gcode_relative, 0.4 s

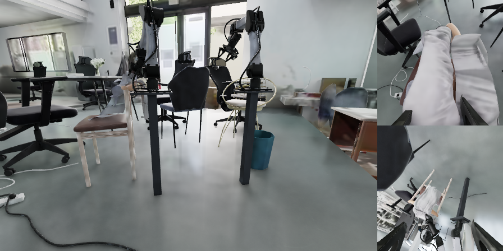R 351 -227 880, 15 52 -84, -87 -34 -36, 91. L 311 442 750, 70 46 -55, 35 -89 -31, 56. Camera -1016 303 745, 95 -18 -27, -19 -98 0

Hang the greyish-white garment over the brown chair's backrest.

T1 G91 G1 X0.0 Y0.0 Z0.0 A0.0 B0.0 C0.0 S91.8
T2 G91 G1 X0.6 Y0.7 Z1.4 A-0.1 B-0.2 C0.1 S16.0
